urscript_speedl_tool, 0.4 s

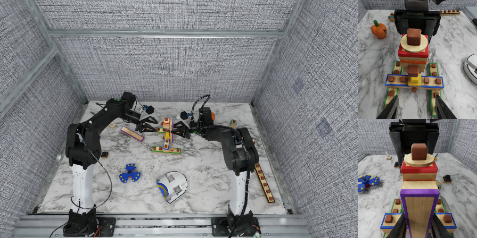R -24 744 552, -97 21 9, 9 0 100, 31. L -117 725 554, 85 53 -6, -6 -2 -100, 49. Camera 869, 0 77 64, 100 -1 0

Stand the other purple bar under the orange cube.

speedl(in_tool([0.000, 0.000, 0.000, 0.00, 0.00, 0.00]), a=5) # right
rq_move(255) # right
speedl(in_tool([-0.080, 0.076, -0.040, 0.02, -0.69, 0.18]), a=5) # left
rq_move(109) # left
